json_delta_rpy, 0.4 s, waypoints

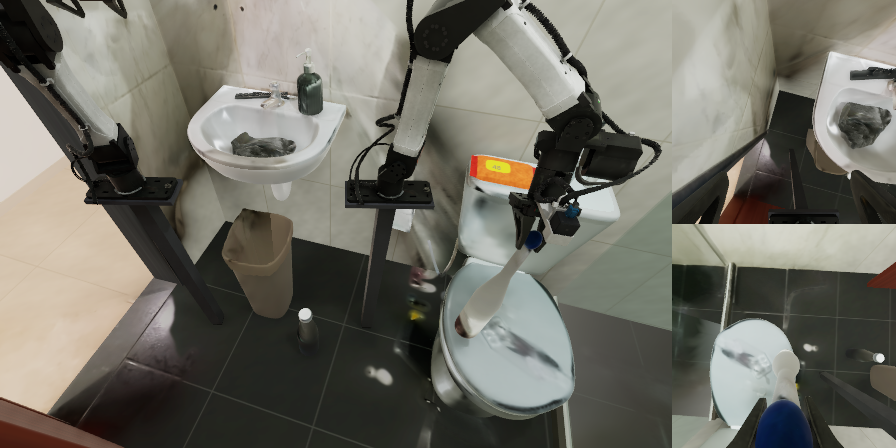R -197 -549 83, -51 11 -85, 21 98 1, 27. L 277 358 309, 45 0 -89, 0 -100 0, 94. Camera -578 -194 600, 63 1 -77, 2 -100 0

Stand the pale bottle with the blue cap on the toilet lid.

{"right": {"position": {"x": 66.8, "y": -136.0, "z": 39.8}, "rotation": {"roll": -2.6, "pitch": 3.2, "yaw": 36.0}, "grip": 0.00}, "left": {"position": {"x": 0.0, "y": 0.0, "z": 0.1}}}
